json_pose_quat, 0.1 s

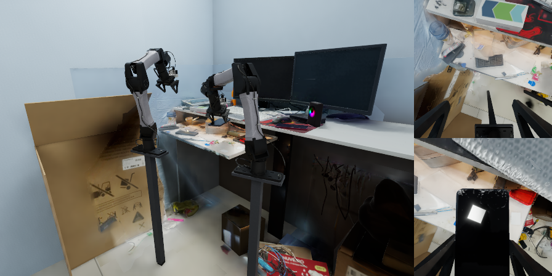R 270 3 160, 46 1 -89, 4 -100 1, 77. L 282 354 317, 48 2 -88, -2 -100 -3, 92. Camera -828 -527 450, 83 46 -31, 48 -88 -2
{"right": {"position": [0.270, 0.003, 0.160], "rotation": [0.000, -0.971, -0.023, -0.238], "gripper": 0.077}, "left": {"position": [0.282, 0.354, 0.317], "rotation": [0.011, -0.969, 0.012, -0.247], "gripper": 0.092}}

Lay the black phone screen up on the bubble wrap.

{"right": {"position": [0.297, -0.006, 0.210], "rotation": [0.033, -0.959, -0.158, -0.235], "gripper": 0.036}}
